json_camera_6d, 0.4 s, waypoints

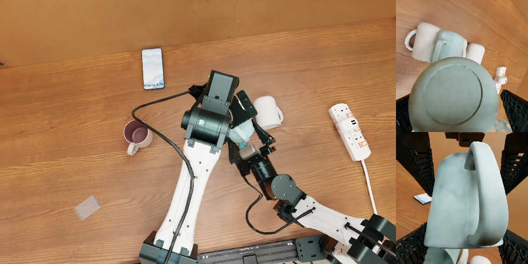R 120 -2 761, -44 -88 19, 78 -48 -41, 76. L 88 -42 729, 36 -11 93, 78 -51 -36, 97. Camera 957, 0 -20 -98
{"right": {"position": [0.120, -0.002, 0.761], "rotation": [-0.445, 0.034, -0.895, 0.778, -0.480, -0.405], "gripper": 0.076}, "left": {"position": [0.088, -0.042, 0.729], "rotation": [-0.508, -0.856, 0.096, 0.783, -0.505, -0.363], "gripper": 0.097}}

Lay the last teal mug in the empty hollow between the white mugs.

{"right": {"position": [0.126, 0.002, 0.752], "rotation": [-0.418, 0.052, -0.907, 0.798, -0.457, -0.394], "gripper": 0.035}, "left": {"position": [0.084, -0.045, 0.721], "rotation": [-0.508, -0.856, 0.094, 0.785, -0.505, -0.360], "gripper": 0.097}}
